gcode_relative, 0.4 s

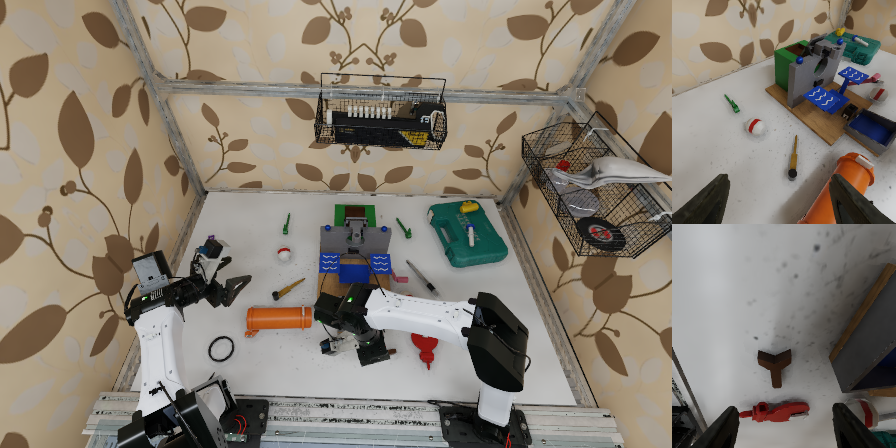R 156 -45 73, 9 -25 -96, 98 22 4, 67. L 272 293 215, 70 -59 -40, -65 -76 0, 75. Camera -128 51 879, 64 1 -77, 3 -100 1

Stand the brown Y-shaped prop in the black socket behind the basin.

T1 G91 G1 X0.0 Y0.0 Z0.0 A0.0 B0.1 C-0.1 S66.1
T2 G91 G1 X0.0 Y0.0 Z0.0 A0.0 B0.0 C0.0 S76.6
